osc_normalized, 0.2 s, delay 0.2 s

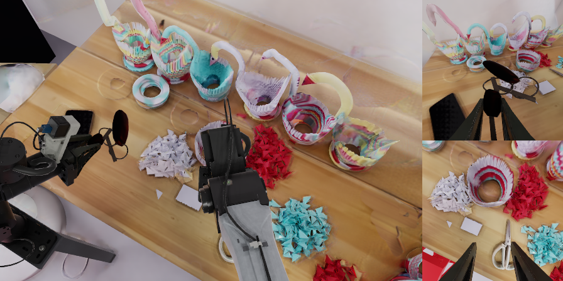R 301 -73 127, 32 18 -93, 45 -89 -2, 55. L 237 222 137, 87 -25 -42, -27 -96 1, 29. Camera 112 -144 778, 36 20 -91, 48 -88 0

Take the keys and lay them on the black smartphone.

[-0.081, -0.078, -0.031, 0.014, -0.042, -0.019, -0.19, 0.019, 0.174, -0.010, 0.000, -0.002, -0.009, 0.70]
